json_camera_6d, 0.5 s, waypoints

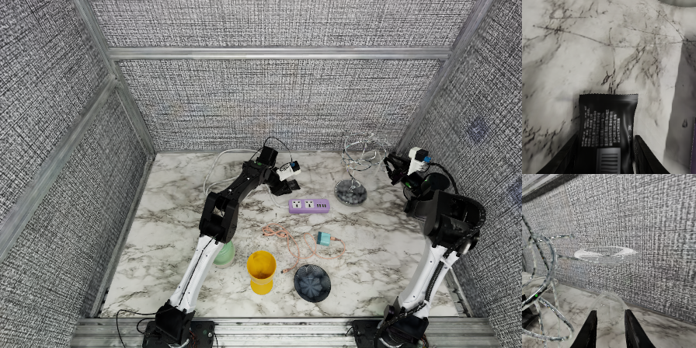R 472 -57 959, -52 -73 45, 84 -34 42, 26. L 109 53 1097, 63 32 71, 31 73 -61, 50. Camera 893, 0 -64 -77
{"right": {"position": [0.472, -0.057, 0.959], "rotation": [0.160, -0.594, -0.789, 0.841, -0.336, 0.424], "gripper": 0.026}, "left": {"position": [0.109, 0.053, 1.097], "rotation": [0.711, -0.602, -0.363, 0.310, 0.732, -0.607], "gripper": 0.050}}

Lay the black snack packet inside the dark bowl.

{"right": {"position": [0.472, -0.057, 0.959], "rotation": [0.161, -0.596, -0.787, 0.841, -0.335, 0.426], "gripper": 0.025}, "left": {"position": [0.104, 0.043, 1.065], "rotation": [0.708, -0.600, -0.372, 0.304, 0.734, -0.607], "gripper": 0.047}}
